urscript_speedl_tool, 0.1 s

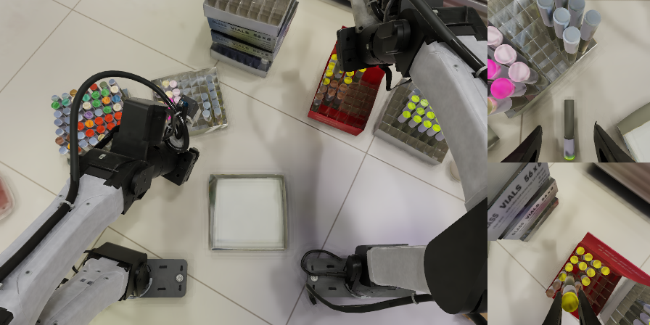R 184 522 385, -13 83 54, 97 1 23, 14. L -125 647 235, 24 86 44, 87 0 -49, 50. Camera 710, -1 95 31, 100 1 0

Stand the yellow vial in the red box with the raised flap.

speedl(in_tool([-0.010, 0.001, 0.012, 0.00, 0.00, 0.00]), a=5) # right
rq_move(236) # right
speedl(in_tool([-0.011, 0.005, 0.006, 0.00, 0.00, 0.00]), a=5) # left
rq_move(115) # left
